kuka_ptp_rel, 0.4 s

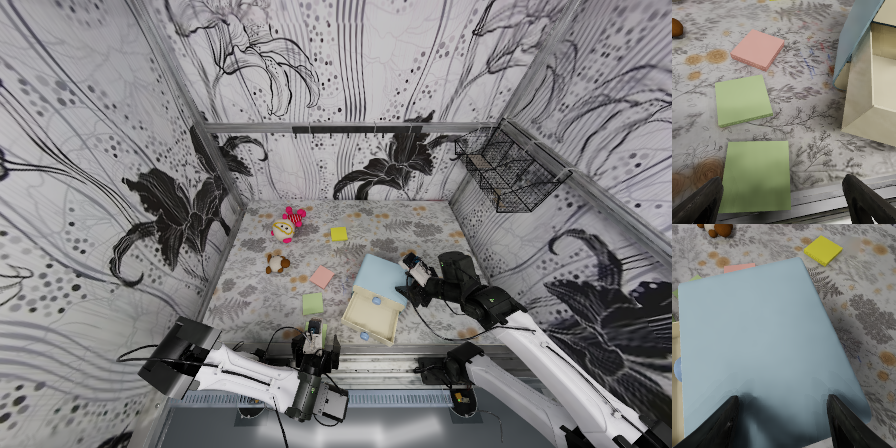R joints 22 49 42 -41 -19 -18, 216 -160 180, 48 54 -70, 74 -67 0, 66. L joints -107 77 36 -55 -50 -103, 79 110 86, 77 -15 -62, -15 -99 5, 91. Camera -55 59 799, 64 0 -77, -1 -100 0

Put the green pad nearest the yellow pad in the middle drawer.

R: GRIP(67.1)
L: PTP_REL {A1 3.02, A2 -2.42, A3 -1.47, A4 1.67, A5 0.79, A6 3.52}
L: GRIP(91.6)
